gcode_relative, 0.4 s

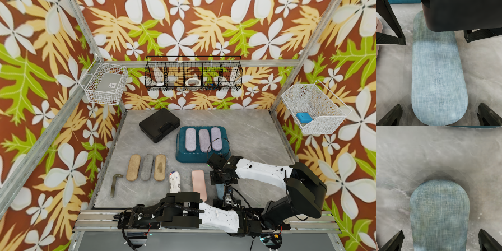R 185 -107 34, 16 0 -99, 5 -100 1, 85. L 94 -109 27, 76 -2 -65, -2 -100 0, 83. Camera -117 63 864, 64 1 -77, 0 -100 -1

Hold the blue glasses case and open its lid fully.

T1 G91 G1 X2.1 Y1.1 Z0.7 A0.0 B0.2 C1.2 S69.6
T2 G91 G1 X4.2 Y-0.2 Z-7.5 A0.2 B0.1 C0.6 S77.3
